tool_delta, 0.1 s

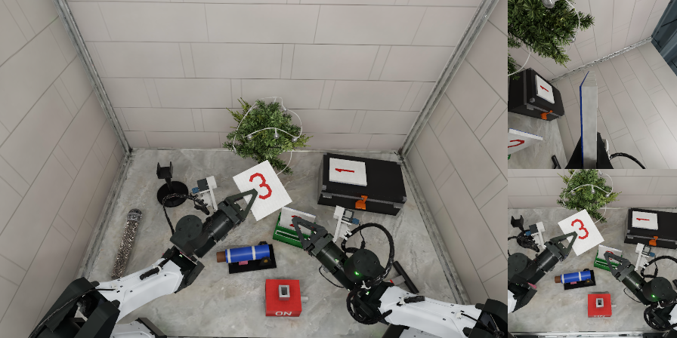R 117 662 384, -66 -14 74, -19 -92 -34, 38. L 3 617 437, 70 -18 69, 13 -92 -37, 10. Camera 922, 1 76 65, 100 -1 0

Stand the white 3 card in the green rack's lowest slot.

R503495497509520459501 L474488449496465532490
